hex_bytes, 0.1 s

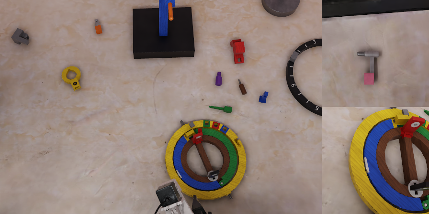R 57 778 114, -1 65 76, 90 -33 30, 30. L -434 767 316, -48 87 8, 12 -3 99, 26. Camera 845, 0 92 39, 100 0 0

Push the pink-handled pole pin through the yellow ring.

800800800800800800AC87F57EC8678127FD804BA6
